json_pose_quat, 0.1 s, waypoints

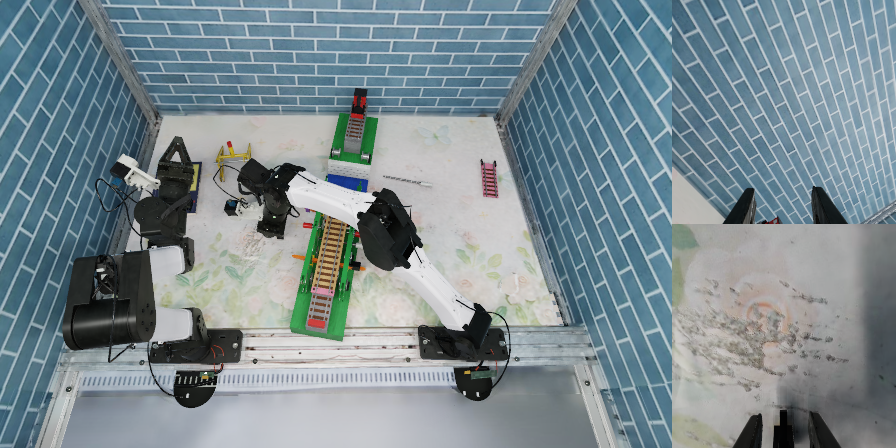R 295 164 38, 4 28 -96, 99 -11 1, 30. L 366 332 281, 95 2 30, -27 -40 88, 36. Camera -171 13 890, 49 -3 -87, -1 -100 2
{"right": {"position": [0.295, 0.164, 0.038], "rotation": [0.092, -0.738, -0.659, -0.113], "gripper": 0.030}, "left": {"position": [0.366, 0.332, 0.281], "rotation": [0.437, 0.493, 0.329, 0.677], "gripper": 0.036}}

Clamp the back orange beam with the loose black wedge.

{"right": {"position": [0.295, 0.165, 0.020], "rotation": [0.092, -0.739, -0.658, -0.109]}, "left": {"rotation": [0.436, 0.492, 0.328, 0.678], "gripper": 0.037}}
